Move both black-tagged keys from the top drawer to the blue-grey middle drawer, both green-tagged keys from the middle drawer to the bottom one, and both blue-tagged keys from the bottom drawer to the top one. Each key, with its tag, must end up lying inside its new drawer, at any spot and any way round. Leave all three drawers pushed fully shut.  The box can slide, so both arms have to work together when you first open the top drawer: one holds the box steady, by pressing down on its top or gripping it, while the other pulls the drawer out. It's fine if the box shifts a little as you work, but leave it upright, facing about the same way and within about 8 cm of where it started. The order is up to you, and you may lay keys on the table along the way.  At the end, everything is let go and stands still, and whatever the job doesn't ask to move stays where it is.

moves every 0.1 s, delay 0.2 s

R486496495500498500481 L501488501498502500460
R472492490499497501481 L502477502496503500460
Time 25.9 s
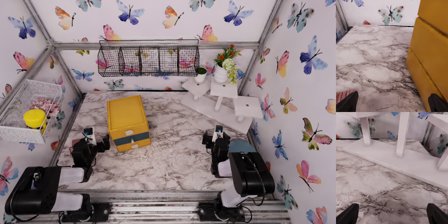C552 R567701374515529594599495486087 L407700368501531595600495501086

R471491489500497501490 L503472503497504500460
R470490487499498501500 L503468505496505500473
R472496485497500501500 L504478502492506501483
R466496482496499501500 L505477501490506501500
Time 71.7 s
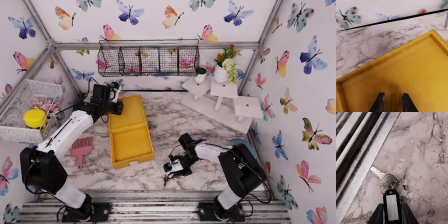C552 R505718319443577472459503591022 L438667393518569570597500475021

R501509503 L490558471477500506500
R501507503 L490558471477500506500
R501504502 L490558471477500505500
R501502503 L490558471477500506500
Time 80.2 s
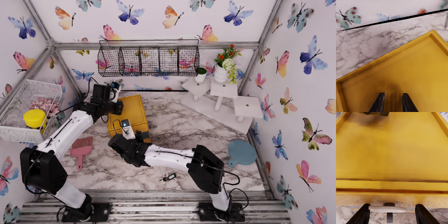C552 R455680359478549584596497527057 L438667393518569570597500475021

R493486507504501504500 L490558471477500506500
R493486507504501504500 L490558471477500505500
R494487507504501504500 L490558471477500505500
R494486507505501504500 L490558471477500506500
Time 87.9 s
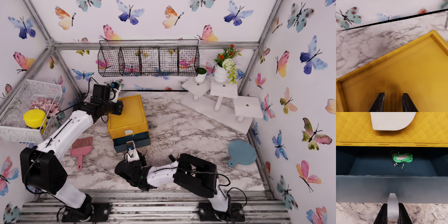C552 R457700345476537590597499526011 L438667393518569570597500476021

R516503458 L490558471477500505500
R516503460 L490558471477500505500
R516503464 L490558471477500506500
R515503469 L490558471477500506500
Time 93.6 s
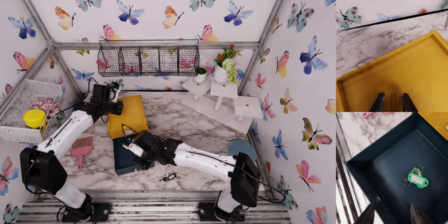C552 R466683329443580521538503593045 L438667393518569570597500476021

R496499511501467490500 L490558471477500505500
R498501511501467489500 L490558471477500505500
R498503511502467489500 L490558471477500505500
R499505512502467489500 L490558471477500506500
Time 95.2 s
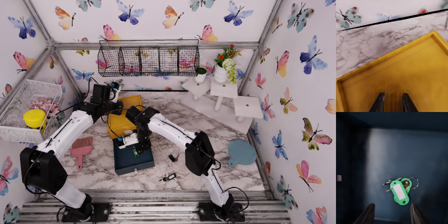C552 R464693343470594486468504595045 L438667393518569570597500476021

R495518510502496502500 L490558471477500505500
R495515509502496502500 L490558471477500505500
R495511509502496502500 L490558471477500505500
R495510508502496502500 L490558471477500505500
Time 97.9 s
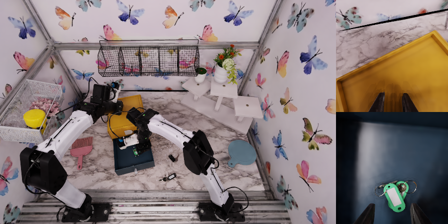C552 R463697345470594487465502594045 L438667393518569570597500476021

R497503503 L490558471477500505500
R498503503 L490558471477500505500
R498506503 L490558471477500505500
R499509503 L490558471477500505500
R499512502 L490558471477500505500
R500512502 L490558471477500505500
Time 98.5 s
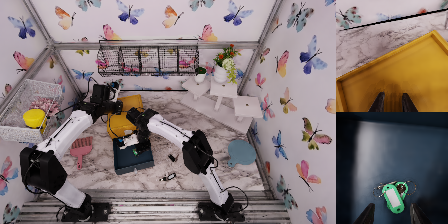C552 R463698345470594487465502594045 L438667393518569570597500476021

R498508503 L490558471477500506500
R497506504 L490558471477500506500
R497504504 L490558471477500505500
R498503503 L490558471477500505500
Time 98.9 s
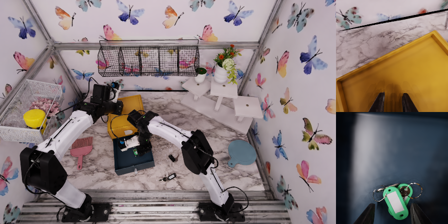C552 R464701345471595486465503594045 L438667393518569570597500476021

R498503502 L490558471477500505500
R498501502 L490558471477500505500
R498501502 L490558471477500505500
R498501502 L490558471477500505500
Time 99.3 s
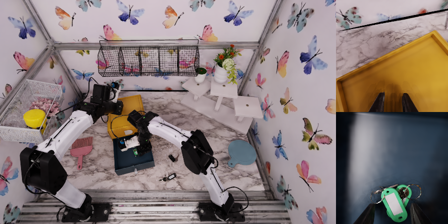C552 R463702345470595486465503594045 L438667393518569570597500476021

R498500502 L490558471477500505500
R498500502 L490558471477500506500
R498500502 L490558471477500506500
R498500502 L490558471477500505500
R498500502 L490558471477500505500
R498500502 L491558471477500505500
R499500502 L490558471477500505500
L490558471477500505500
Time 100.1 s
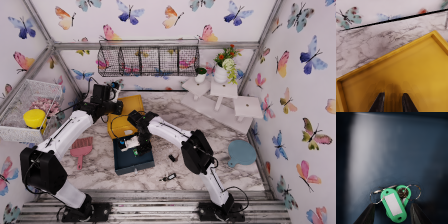C552 R463702345470594487465502593045 L438667393518569570597500476021

L490558471477500505500
L490558471477500505500
L490558471477500505500
R499500500499500500495 L490558471477500506500
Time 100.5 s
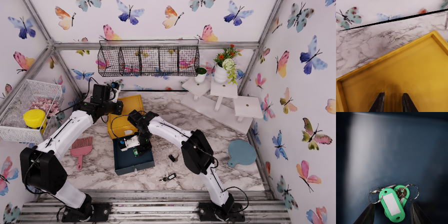C552 R463702346470594487464501593045 L438667393518569570597500476021

R499500500500500500495 L490558471477500506500
R499500500500500500495 L490558471477500505500
R499499500500500500495 L490558471477500505500
R499499500500500500495 L490558471477500505500
R499499500500500500495 L490558471477500505500
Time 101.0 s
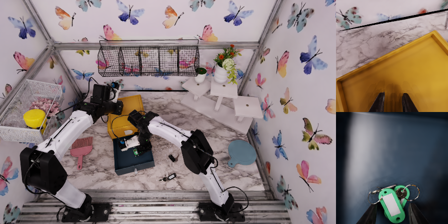C552 R463703346470594487464502593040 L438667393518569570597500476021

R499499500500500500495 L490558471477500505500
R499499500500500500495 L490558471477500505500
R499499500500500500495 L490558471477500506500
R499498500500500500495 L490558471477500505500
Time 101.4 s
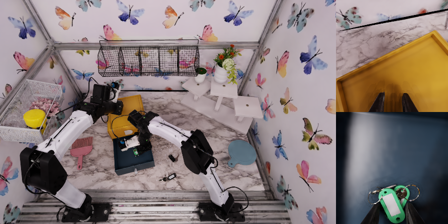C552 R463703346470594487464502593032 L438667393518569570597500476021

R500498499500500500495 L490558471477500505500
R500499499500500500495 L490558471477500505500
R501500498499500500495 L490558471477500505500
R501500498500500500495 L490558471477500505500
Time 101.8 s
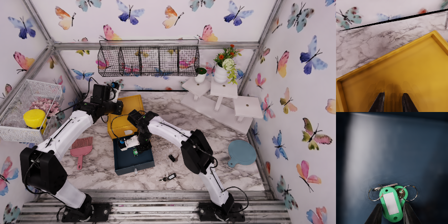C552 R463702346469594487464501593026 L438667393518569570597500476021

R501500498500500500495 L490558471477500505500
R501500498500500499495 L490558471477500506500
R501483498500500500495 L490558471477500506500
R501466498500500500495 L490558471477500505500
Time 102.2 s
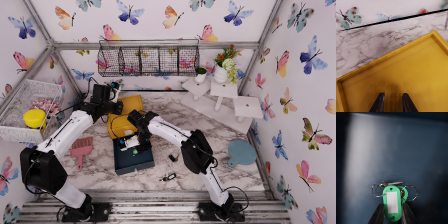C552 R463702346469594487464501593021 L438667393518569570597500476021

R506448501500504500508 L490558471477500505500
R513441500499507499500 L490558471477500505500
R529458501497514496500 L490558471477500505500
R541475503495521495500 L490558471477500505500
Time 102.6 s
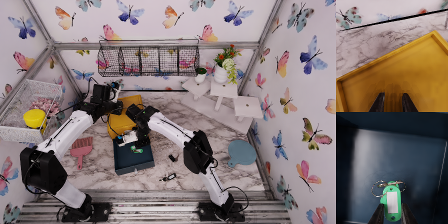C552 R461693347466594489464498593021 L438667393518569570597500476021

R548489505495525495500 L490558471477500505500
R548487509498527497500 L490558471477500505500
R542484513502528500500 L490558471477500506500
R537484516504528501500 L490558471477500506500
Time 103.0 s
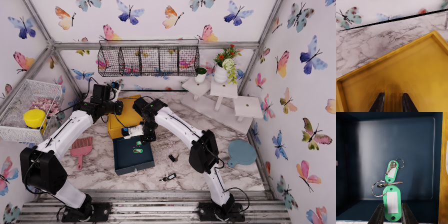C552 R472686350468594490482505598021 L438667393518569570597500476021

R536487517505528501500 L490558471477500505500
R536489519505528501500 L490558471477500505500
R536491519505528501500 L490558471477500505500
R536491519505529501500 L490558471477500505500
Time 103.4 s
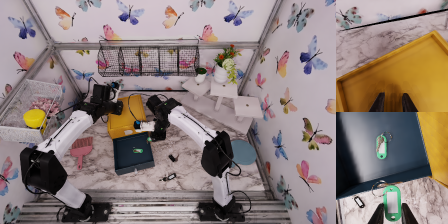C552 R485684353468595497508506600021 L438667393518569570597500476021

R532496518505529501500 L490558471477500505500
R528500517505529501500 L490558471477500505500
R520511517505528501500 L490558471477500505500
R513519517506529500500 L490558471477500506500
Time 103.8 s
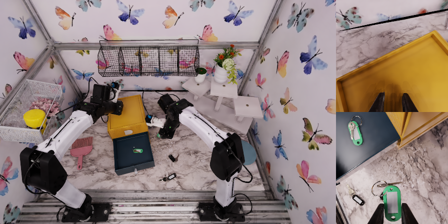C552 R495685357469595505531505595021 L438667393518569570597500476021

R505527517506528500500 L490558471477500506500
R500530518507528501500 L490558471477500505500
R497522518508523502500 L490558471477500505500
R494525518508521502500 L490558471477500505500
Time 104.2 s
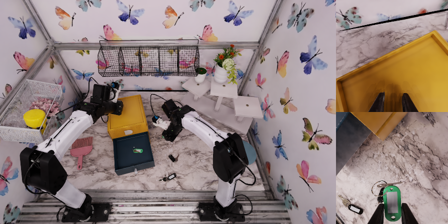C552 R501694360474596510554506584021 L438667393518569570597500476021

R491530516507520502500 L490558471477500505500
R492536514506519501500 L490558471477500505500
R494536511505515500500 L490558471477500505500
R495528511506512500500 L490558471477500505500
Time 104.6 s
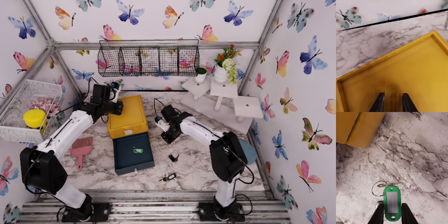C552 R501703363476595519570504571021 L438667393518569570597500476021

R495521510506509501500 L490558471477500506500
R495517508506507501500 L490558471477500506500
R496515506505506500500 L490558471477500505500
R497513505505504500500 L491558471477500505500
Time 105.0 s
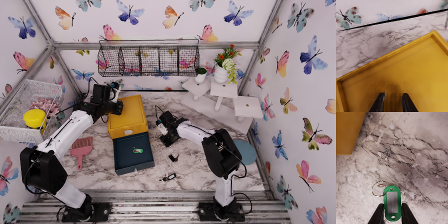C552 R500715365479596521578504562021 L438667393518569570597500476021

R497511504504503500500 L490558471477500505500
R498510502504503499500 L490558471477500505500
R499510502504503499500 L490558471477500505500
R499511501503502499500 L490558471477500505500
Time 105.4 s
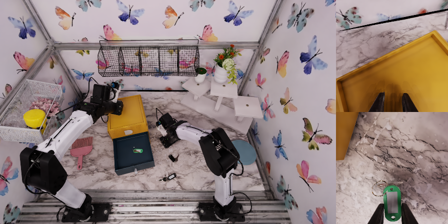C552 R499718366479595523580503560021 L438667393518569570597500476021

R500509500503502499500 L490558471477500505500
R499506501503502499500 L490558471477500505500
R500503500503502499500 L490558471477500505500
R500502501503502499500 L490558471477500506500
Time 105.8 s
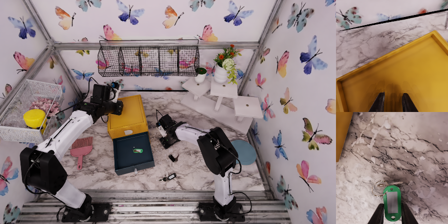C552 R499721366479595523580503560021 L438667393518569570597500476021

R500502500503501499500 L490558471477500506500
R500502500503501499500 L490558471477500505500
R500502500503501499500 L490558471477500505500
R500502500503501498500 L490558471477500505500
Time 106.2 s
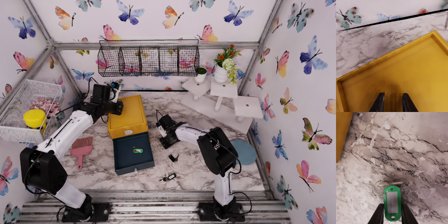C552 R499721366479595523580503560021 L438667393518569570597500476021

R500502499503501498500 L490558471477500505500
R501502499502501498500 L490558471477500505500
R500502499502501499500 L490558471477500505500
R500502499502501499500 L490558471477500505500
R501502499502501498500 L490558471477500506500
R501502499503502498500 L490558471477500506500
R501503499503502498500 L490558471477500505500
R501503499502501499500 L490558471477500505500
R500502499 L490558471477500505500
R500502499502501499500 L490558471477500505500
R501502500503501498500 L490558471477500505500
R501502500503501498500 L490558471477500505500
R500502500503501498500 L490558471477500505500
R500502500502501499500 L490558471477500506500
L490558471477500506500
R500502499502501499500 L490558471477500505500
R500502500503501498500 L490558471477500505500
R501501500503501498500 L490558471477500505500
R501501500503501498525 L490558471477500505500
R500500500503501499525 L490558471477500505500
R500483499502500499514 L490558471477500505500
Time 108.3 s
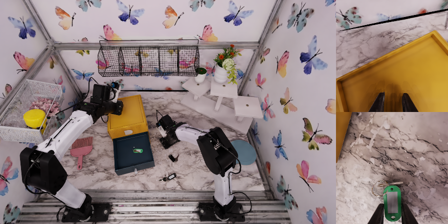C552 R499721366479595524580503559026 L438667393518569570597500476021

R501466498 L490558471477500505500
R502443496503495499500 L490558471477500506500
R503424496504490499500 L490558471477500506500
R506413491504484500500 L490558471477500505500
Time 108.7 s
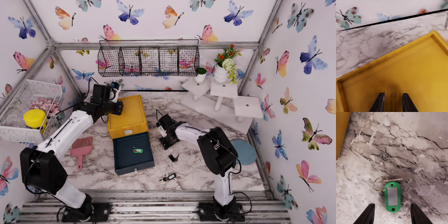C552 R499719365480596522580503560045 L438667393518569570597500476021

R510415485502480499500 L490558471477500505500
R507431476499476497500 L490558471477500505500
R502444472498473496500 L490558471477500505500
R487464468497472495500 L490558471477500505500
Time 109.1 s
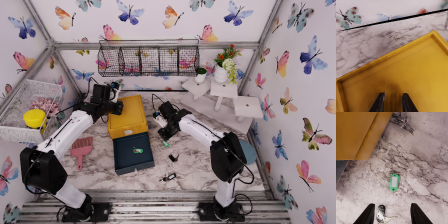C552 R498694366475594523570501571045 L438667393518569570597500476021

R476478468497472496500 L490558471477500505500
R477492472497478496500 L490558471477500505500
R473502474497479496500 L490558471477500505500
R471503477498480496500 L490558471477500506500
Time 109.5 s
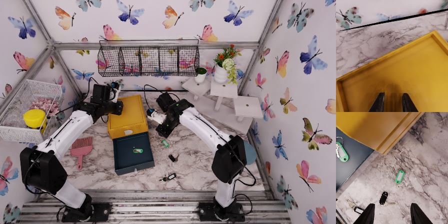C552 R493681361471594517550500586045 L438667393518569570597500476021

R471499481500482498500 L490558471477500506500
R466497480500481499500 L490558471477500505500
R465498479500480499500 L490558471477500505500
R470498482500482499500 L490558471477500505500
